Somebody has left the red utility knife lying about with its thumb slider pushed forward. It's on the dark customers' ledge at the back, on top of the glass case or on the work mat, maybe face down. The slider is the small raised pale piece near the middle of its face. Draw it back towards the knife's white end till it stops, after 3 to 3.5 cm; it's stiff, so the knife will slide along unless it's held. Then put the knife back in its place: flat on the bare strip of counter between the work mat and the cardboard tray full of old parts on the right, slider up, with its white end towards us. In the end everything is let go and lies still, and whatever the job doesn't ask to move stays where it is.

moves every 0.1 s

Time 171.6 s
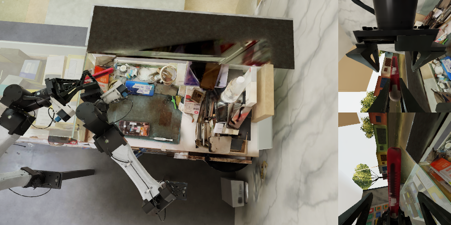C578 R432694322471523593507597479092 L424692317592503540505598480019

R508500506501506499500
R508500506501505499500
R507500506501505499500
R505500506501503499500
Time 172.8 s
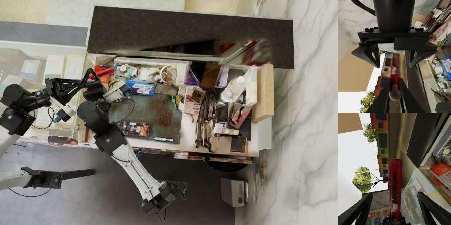C578 R435693324477521595507598480092 L424692317592503540505598480019

R499502503
R498502502
R498502502
R498502502
R498502502
R498502502
R498503504
R498503505
R498503504499501500460
R499502503499501500460
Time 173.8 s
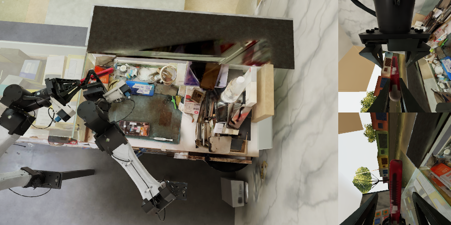C578 R435693324477521595507598480062 L424692317592503540505598480019

R499501502499500500460
R499500502500500500460
R499500502500500500460
R499500502499500500479
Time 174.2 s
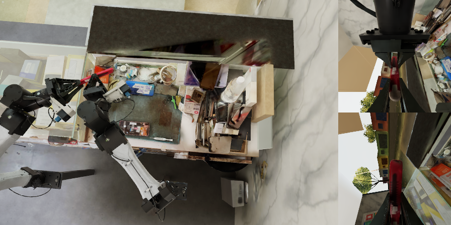C578 R435693324478521595507598480021 L424692317592503540505598480019

R498500501499500500481
R498500501499500500481
R499500501499500500481
R499500501
R498500501
R499500501
R499500501
R498500501
R498500501
R499500501
R499500501
R499500501 L500500500500500500532
R499500501 L500499500500500500532
R499500501 L500500500500500500523
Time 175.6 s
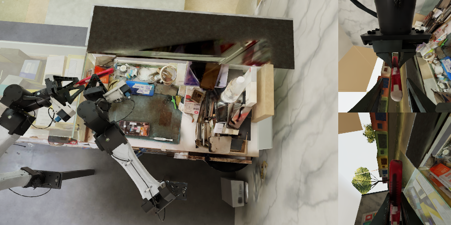C578 R435694324478522595508597479020 L424692317592503540505598480049

R498497502
R499496501
R499496500
R500497500 L489499495
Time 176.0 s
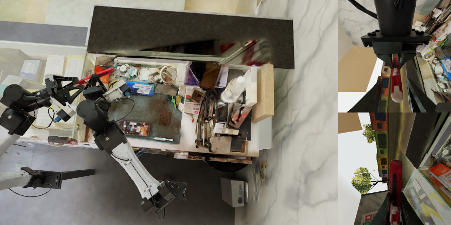C578 R435694325478523595508597479020 L423692317592503540506598480050

R500497500 L478499491
R509505496497496496490 L467498484
R519514493494492491490 L464497477
R518512491495491492490 L474499479500504500500
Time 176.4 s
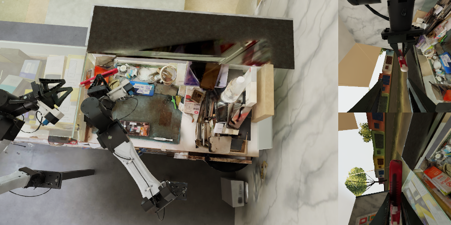C578 R439698326479529593514595474020 L412690314590501544507598482050

R519513484495489492490 L479499479499505501500
R520518480494487491490 L481501479498505501500
R523523480493486490490 L479499478498504501500
R524525481493486490490 L481496477499504501500
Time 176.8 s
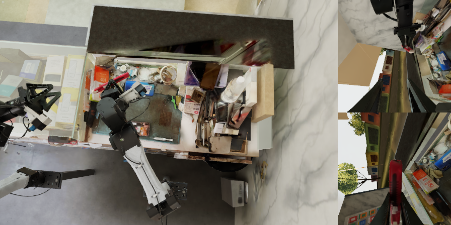C578 R449704322476538589525591468020 L404688309590501544507598482050

R522526480493485490490 L484495479499504501500
R521527480493484490490 L486498482499504501500
R521527479493484490490 L492501488499504501500
R521527479493483490490 L498504492499504501500
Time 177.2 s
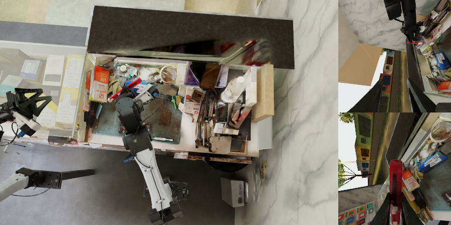C578 R461714318474550583539584462020 L399684304590500543508598483050

R520527479493483490490 L502507495498504501500
R520526479493483490490 L502508497498503501500
R520527479493483490490 L502508497498503501500
R520526479494484491490 L502507498498502501500
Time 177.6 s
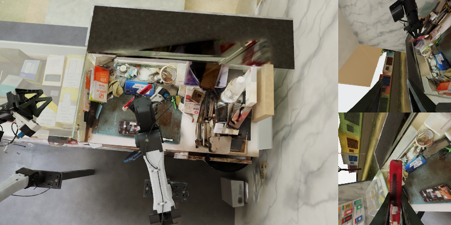C578 R471723314472561574552574458020 L399685304591501542508598482050

R521526479494484491490 L501506498498502501500
R521526479494483491490 L501506498498502501500
R520525480494483491490 L502506498498502501500
R520526481494483491490 L502506498498502501500
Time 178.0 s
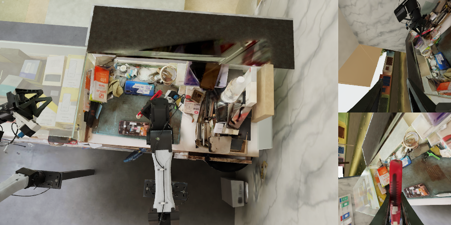C578 R482732308472571565564564457020 L399685304591501542508598482050

R520527481494483491490 L502506498498502501500
R521529483494483491490 L502506498498502501500
R521532484493484491490 L502506498498502501500
R521534484492484491490 L501505498
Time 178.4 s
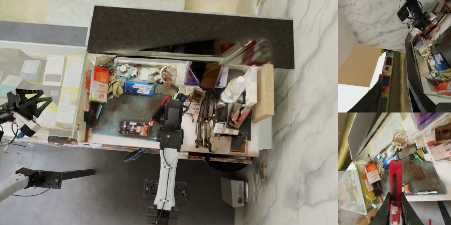C578 R493739304475579556575552460020 L399685303591501542507598481050

R521534484492484491490 L501504498
R522533485492484491490 L501502499
R523533484492484491490
R523534484492485491490
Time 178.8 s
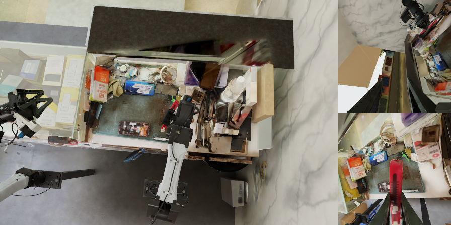C578 R503748299478586545585540465020 L399686303591502541507598480050

R524534484492485490490
R526535483491486490490
R527535483491487489490
R527537483490487489490
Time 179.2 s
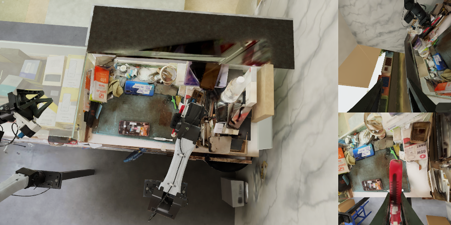C578 R513758296484592536592527472020 L399686303591502541507598480050

R525539483490487489490
R524539483490487489490
R519543485491488490490
R515545487491488490490
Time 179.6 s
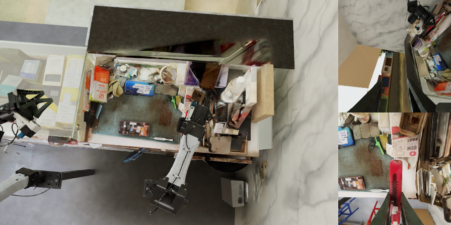C578 R521769292492596526597514481020 L399686303591502540506598480050

R511548487489488490490
R506535488491491493490
R502535489492493495490
R498534492494495496490
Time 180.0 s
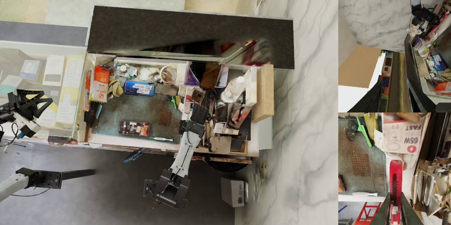C578 R525780290498598519599504489020 L399686303591502540506598480050

R495537491494495497490
R493528491494496499490
R493523492496497500490
R493521494498498501490
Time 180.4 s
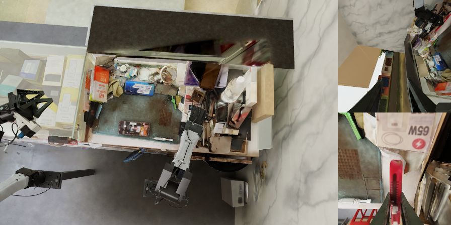C578 R525788289501599516600501491020 L399686303591502540506598480050

R492523493497499502490
R491521493497499502490
R492517494497499502490
R493509496499499501490
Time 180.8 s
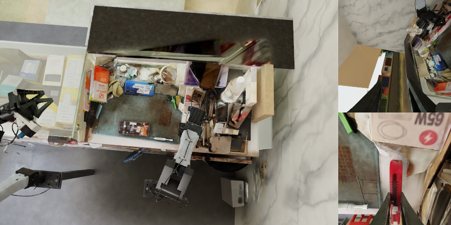C578 R525792288500599514600501492020 L399686303591502540506598480050

R495504498
R496501499501500501490
R497499501
R497498501502500501490
R497498501
R497498501
R497498501
R497498501
R497498501
R497499500
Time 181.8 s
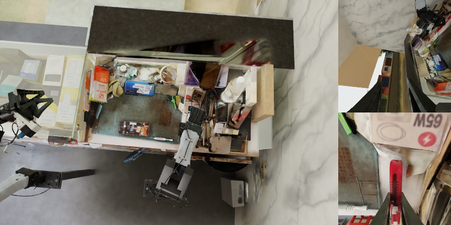C578 R525792289501599515600500492020 L399686303591502540506598480050

R497499499
R497499499
R497499499
R497500499
R497500499
R497500499
R497500499
R495505498498499501490
R494511497496497501490
R494515497497498501490
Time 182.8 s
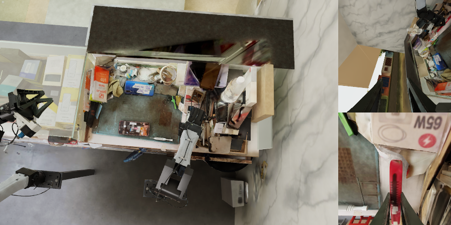C578 R525792289501599516600500492020 L399686303591502540506598480050

R495520497497498501490
R495522495496499501490
R495522494495499502490
R496518494496499502490
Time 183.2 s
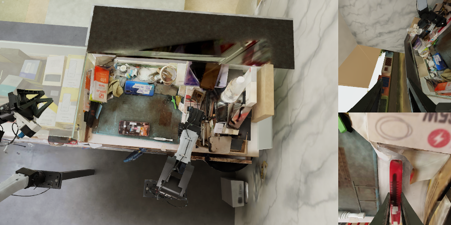C578 R525796290501599516600500493020 L399686303591502540506598480050

R496515495496499501490
R496509495496499501490
R497505496496499501490
R497505496496499501525
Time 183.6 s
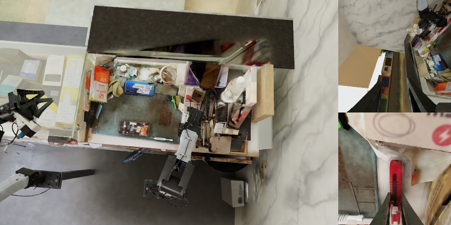C578 R524796289501599516600500493023 L399686303591502540506598480050

R497505496497499501525
R497505497497499501519
R497505496496499501500
R497505496497499501500
R497505497497499501500
R497492496496499501500
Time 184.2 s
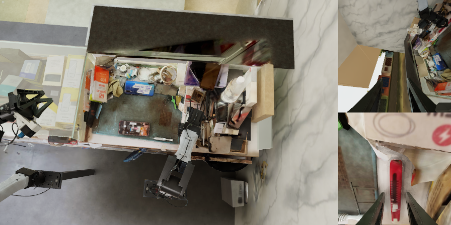C578 R524797289501599515600500493044 L399686303591502540506598480050

R497480496496499501500
R497459502
R499442511504499498500
R497432514505499498500
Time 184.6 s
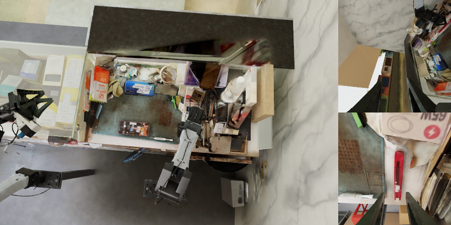C578 R522785286498600510600502494044 L399686303591502540506598480050

R495431512504500498500
R497454510504500498500
R499476509504501498500
R500492504
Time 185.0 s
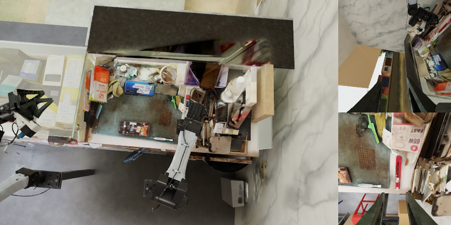C578 R522771289500599514600501495044 L399686303591502540506598480050

R499496502
R500496502
R500496502
R500496502
R500496502
R500496502
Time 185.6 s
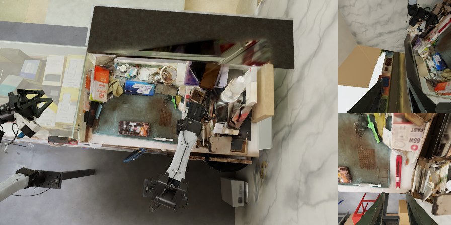C578 R521771289500599514600501494044 L399686303591502540506598480050

R500496503
R500498503
hold
hold
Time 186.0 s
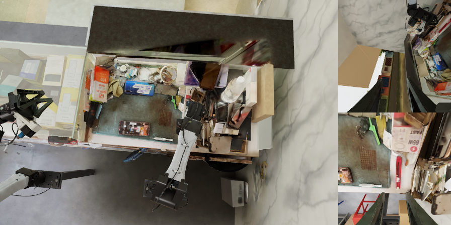C578 R521770289500599514600501494044 L399686303591502540506598480050

hold
hold
hold
hold
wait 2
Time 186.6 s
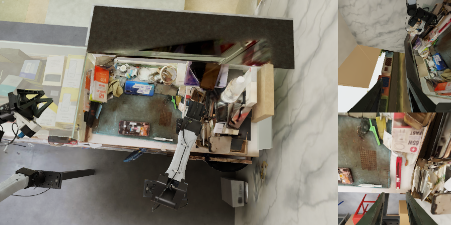C578 R521770289500599514600501494044 L399686303591502540506598480050

hold
hold
hold
hold
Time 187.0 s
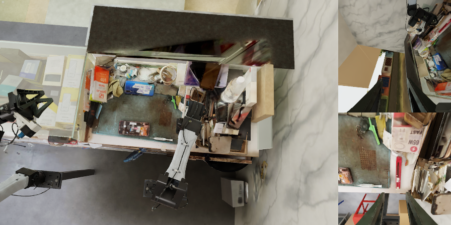C578 R521770289500599514600501494044 L399686303591502540506598480050

hold
hold
hold
hold
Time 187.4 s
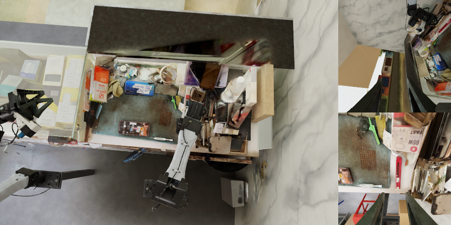C578 R521770289500599514600501494044 L399686303591502540506598480050

done
